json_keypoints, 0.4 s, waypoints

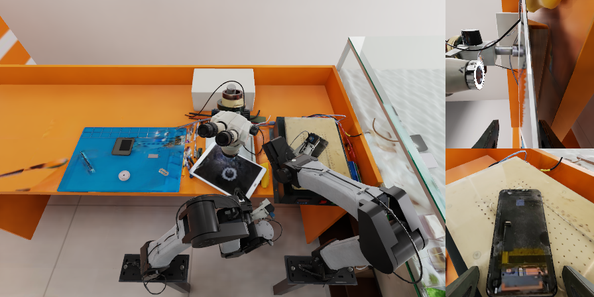R 327 -228 132, 61 -55 -57, -67 -74 -1, 88. L 239 -5 36, 99 16 -5, -5 1 -100, 41. Camera -121 39 841, 57 1 -82, 1 -100 -1
{"right": {"points": [253.1, -162.0, 199.5, 363.2, -187.8, 132.0, 290.5, -268.2, 131.3]}, "left": {"points": [120.8, -24.1, 42.3, 237.5, -5.1, 5.3, 240.8, -5.7, 66.6]}}

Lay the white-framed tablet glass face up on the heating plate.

{"right": {"points": [251.8, -162.5, 194.5, 360.5, -187.0, 124.1, 288.1, -268.5, 125.1]}, "left": {"points": [121.3, -22.5, 38.9, 237.9, -3.1, 2.3, 241.3, -3.8, 62.3]}}
